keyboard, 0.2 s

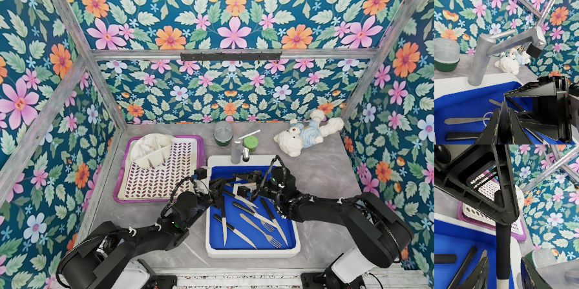R 59 739 425, -88 23 42, 15 -71 69, 36. L 14 710 404, 63 8 77, 73 -39 -56, 10. Camera 892, -1 78 63, 100 1 0

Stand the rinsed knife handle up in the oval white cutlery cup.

R> d15 r4 s8 k1 e2 L> a4 r3 s1 x10
